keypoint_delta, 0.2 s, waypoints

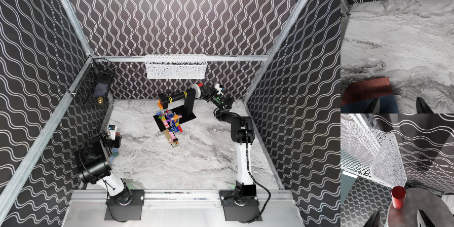R 230 654 746, -72 -35 60, -16 93 34, 44. L -358 841 483, 11 53 84, 99 3 -15, 44. Camera 900, 0 78 63, 100 0 0

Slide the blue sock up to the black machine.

R500500500499504501501496498 L484507493485498508475498496
